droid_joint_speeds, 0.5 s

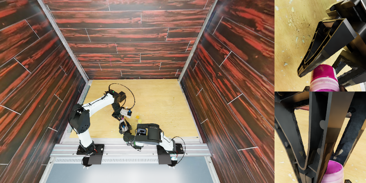R joints 82 124 36 82 59 0, 198 67 87, 92 39 -6, 39 -91 9, 41. L joints -37 106 84 -79 23 72, 202 75 120, -37 -21 -90, -90 32 30, 31. Camera -112 -56 884, 62 0 -79, 0 -100 0

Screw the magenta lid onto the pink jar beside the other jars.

[0.00, 0.00, 0.00, 0.04, 0.00, -0.02, 0.32, 0.10, 0.07, 0.08, 0.00, -0.07, 0.00, 0.80]
